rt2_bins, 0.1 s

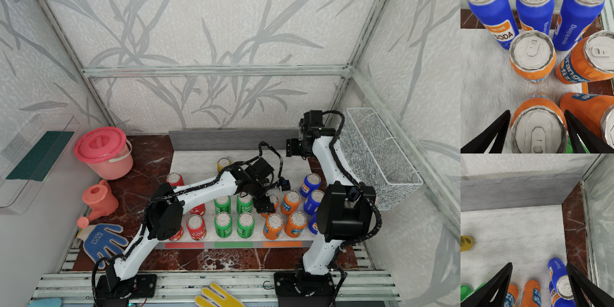R 440 -337 204, 50 -4 -87, -7 -100 0, 80. L 271 -215 104, 2 -58 -82, -100 -4 0, 77. Camera -130 -57 877, 64 0 -77, -1 -100 -1

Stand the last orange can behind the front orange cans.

0 128 128 128 128 128 128 36 128 128 130 128 128 128 47
